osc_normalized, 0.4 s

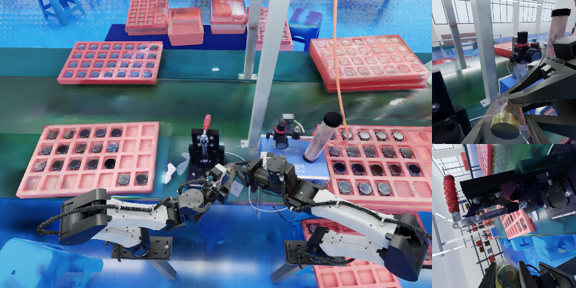R 220 -19 226, 55 76 -36, -35 -19 -92, 22. L 198 7 227, 80 -60 -2, -60 -80 -1, 43. Camera -196 35 978, 56 2 -83, 3 -100 0

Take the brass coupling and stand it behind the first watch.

[0.000, 0.000, 0.000, 0.000, 0.000, 0.000, 0.60, 0.001, -0.001, 0.000, 0.006, 0.001, 0.000, 0.25]
